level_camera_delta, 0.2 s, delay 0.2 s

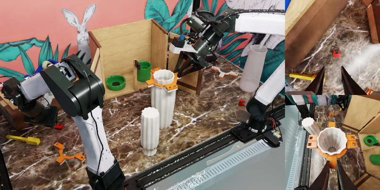R 130 582 863, -65 70 -30, -42 0 91, 19. L -331 732 772, 6 87 50, 99 2 -15, 41. Camera 797, 0 62 78, 100 0 0

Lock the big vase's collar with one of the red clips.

R500500500500500500488 L510534511498503498501
